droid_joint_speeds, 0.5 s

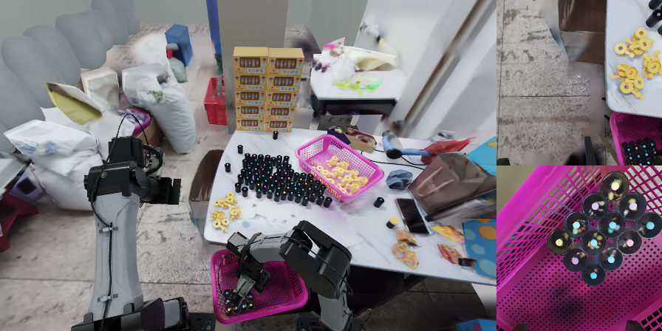R joints 54 111 52 -35 -11 -94, 140 17 -45, -18 7 -98, 53 85 -4, 63. L joints 14 76 99 -83 7 12, 276 276 318, 50 1 -87, 0 -100 0, 92. Camera -96 19 846, 68 2 -74, 3 -100 0

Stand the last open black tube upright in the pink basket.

[0.00, -0.01, -0.01, 0.01, 0.00, 0.00, 0.30, 0.00, 0.00, 0.00, 0.00, 0.00, 0.00, 0.00]
